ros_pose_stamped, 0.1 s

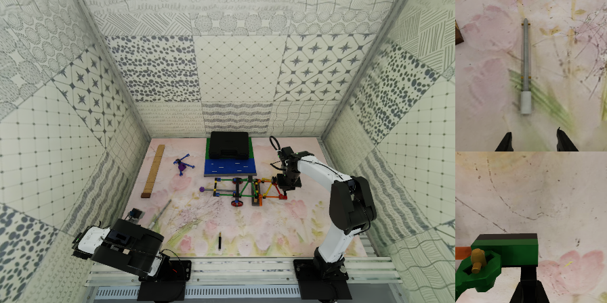R 325 -222 80, 2 0 -100, -5 -100 0, 10. L 141 422 77, 57 -29 -77, -44 -90 1, 38. Camera -99 53 877, 64 0 -77, -1 -100 -1
right_pose: {position: {x: 0.3254, y: -0.2216, z: 0.0797}, orientation: {x: 1.000, y: -0.025, z: 0.009, w: 0.002}}
right_gripper: {position: 0.0098}
left_pose: {position: {x: 0.1408, y: 0.4224, z: 0.0771}, orientation: {x: 0.917, y: -0.210, z: 0.330, w: 0.082}}
left_gripper: {position: 0.0381}

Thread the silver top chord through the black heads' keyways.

right_pose: {position: {x: 0.3253, y: -0.2217, z: 0.0797}, orientation: {x: 1.000, y: -0.025, z: 0.009, w: 0.002}}
right_gripper: {position: 0.0000}
left_pose: {position: {x: 0.1527, y: 0.4311, z: 0.0543}, orientation: {x: 0.906, y: -0.195, z: 0.366, w: 0.084}}
left_gripper: {position: 0.0385}
